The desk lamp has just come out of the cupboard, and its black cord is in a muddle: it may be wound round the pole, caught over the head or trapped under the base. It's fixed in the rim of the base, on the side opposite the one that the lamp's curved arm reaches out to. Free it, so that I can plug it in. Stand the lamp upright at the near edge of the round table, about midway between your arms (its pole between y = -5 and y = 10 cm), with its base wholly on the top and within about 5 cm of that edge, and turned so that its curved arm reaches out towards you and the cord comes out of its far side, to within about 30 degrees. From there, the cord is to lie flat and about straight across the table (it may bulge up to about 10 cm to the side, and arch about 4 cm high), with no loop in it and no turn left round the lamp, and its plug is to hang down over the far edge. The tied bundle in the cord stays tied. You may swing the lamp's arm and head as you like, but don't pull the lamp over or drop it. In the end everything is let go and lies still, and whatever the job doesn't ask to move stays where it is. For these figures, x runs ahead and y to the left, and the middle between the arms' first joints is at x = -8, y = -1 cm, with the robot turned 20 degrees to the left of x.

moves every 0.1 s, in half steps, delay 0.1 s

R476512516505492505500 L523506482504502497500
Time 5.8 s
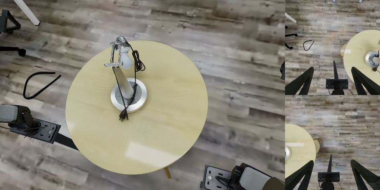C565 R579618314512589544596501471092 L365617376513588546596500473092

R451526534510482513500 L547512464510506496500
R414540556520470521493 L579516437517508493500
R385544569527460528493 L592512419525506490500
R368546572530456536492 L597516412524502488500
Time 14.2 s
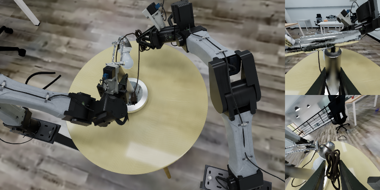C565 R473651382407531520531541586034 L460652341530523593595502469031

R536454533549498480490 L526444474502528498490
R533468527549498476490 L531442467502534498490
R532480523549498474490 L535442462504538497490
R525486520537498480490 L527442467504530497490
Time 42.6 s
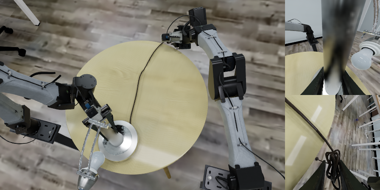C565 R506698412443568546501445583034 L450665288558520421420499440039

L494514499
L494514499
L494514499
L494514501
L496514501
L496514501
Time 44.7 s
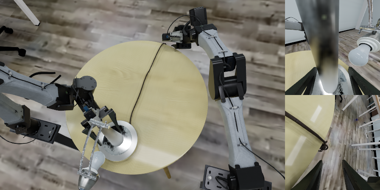C565 R506698412443568546501445583050 L447668287557523421419497441078

R535448476 L480472550509480505500
R540416473 L470466566514476502500
R524412484508496501500 L478474552515480494500
R518398485510496500500 L477474546519484495500
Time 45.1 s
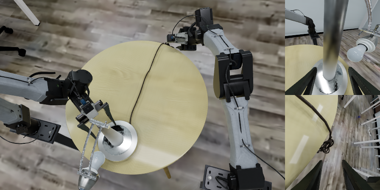C565 R514694409446570546503447584050 L443663295563528428426495433078

R512404474504494501500 L468480541519482507500
R513410468502494502500 L471466547523482502500
R514412475505494503500 L485454547525484494500
R511420478505494503500 L495456543525488492500
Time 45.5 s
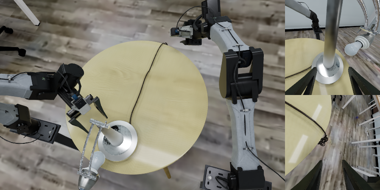C565 R517683406446570547503446584050 L436662299565539434432489427078

R505432479505494503500 L498462537521490493500
R499442480504494501500 L501468532519492493500
R497450480502494502500 L500470528517492493500
R498456484502494502500 L504474524513494494500
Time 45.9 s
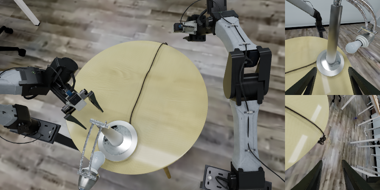C565 R519677404445570547503446584050 L434659302566544439435493424078

R498456486504496501500 L504474524513494494500
R498454488505496503500 L503474522511494494500
R500448488507496503500 L501472522511494494500
R500448486504496501500 L501470522511494494500
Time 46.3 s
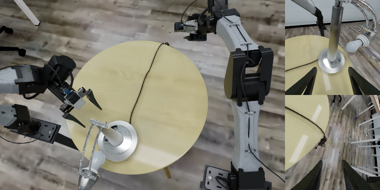C565 R519675403445570547503446584050 L433658303566547442437494423078

R500454486502496502500 L501474522511496494500
R496460488504494501500 L505476517509496493500
R495462495507494503500 L506480515509498491500
R495460495507496503500 L506480513507498491500
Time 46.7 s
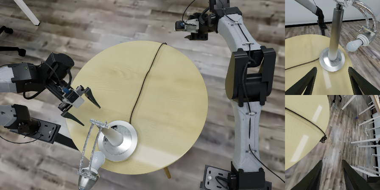C565 R520674402445570546503447585050 L433657304566549443438494422078

R495460495507496503500 L506480513507498493500
R493462495507496503500 L506480513507498493500
R495466495506496501500 L506484511505498493500
R495482495 L501492506
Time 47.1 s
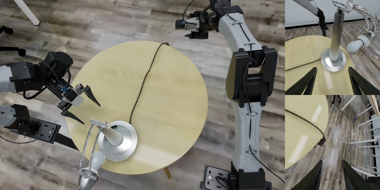C565 R519669402444568547502444583050 L433655306568548445438498422078

R497498494 L500496502
R499512496
R499514496
R500510498
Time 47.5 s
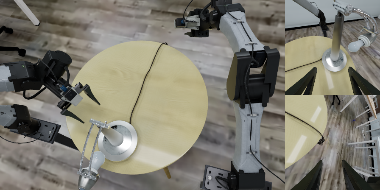C565 R519668402444568547501444583050 L433655306569548445438499421078

R500510498
R500508500
R498504500
hold
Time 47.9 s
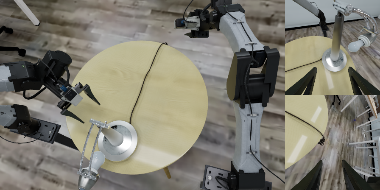C565 R519669402444568547501444583050 L433655306569548445438499421078

hold
hold
hold
hold
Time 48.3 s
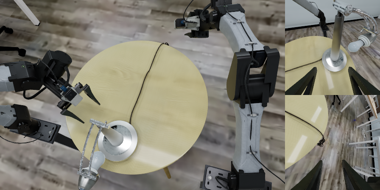C565 R519669402444568547501444583050 L433655306569548445438499421078

hold
hold
hold
hold
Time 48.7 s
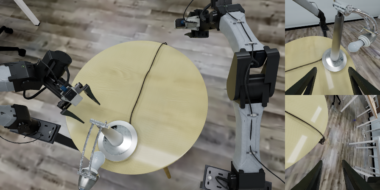C565 R519669402444568547501444583050 L433655306569548445438499421078

hold
hold
hold
hold
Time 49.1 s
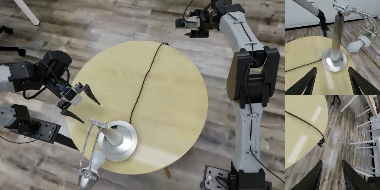C565 R519669402444568547501444583050 L433655306569548445438499421078

hold
hold
hold
hold
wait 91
done
